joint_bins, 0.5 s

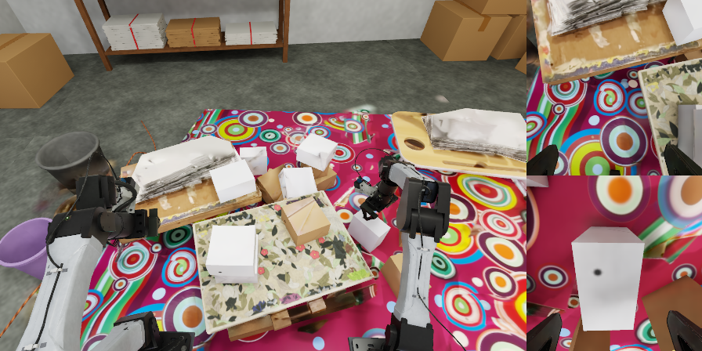R joints -10 144 113 -57 0 -50, 477 -396 177, 4 -1 -100, 63 -77 3, 91. L joints 13 57 59 -60 5 5, 246 352 428, 55 4 -84, 11 -99 3, 92. Camera -128 1 1026, 68 3 -73, 3 -100 -2

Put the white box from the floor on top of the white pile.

128 128 128 129 127 128 255 127 126 127 129 123 119 255
